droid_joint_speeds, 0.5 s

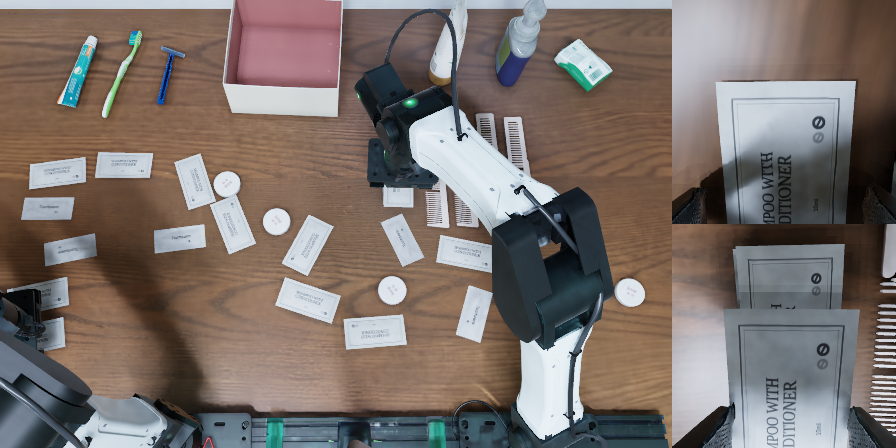R joints 27 122 95 -57 6 29, 395 -74 59, 14 -6 -99, -5 -100 5, 46. L joints 54 96 49 -36 -7 -47, 146 495 14, -5 16 -99, 98 22 -1, 62. Camera 30 35 891, 32 -1 -95, 0 -100 1

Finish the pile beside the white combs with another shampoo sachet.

[-0.04, 0.04, 0.02, 0.02, -0.02, -0.04, 0.57, 0.00, 0.00, 0.00, 0.00, 0.00, 0.00, 0.33]
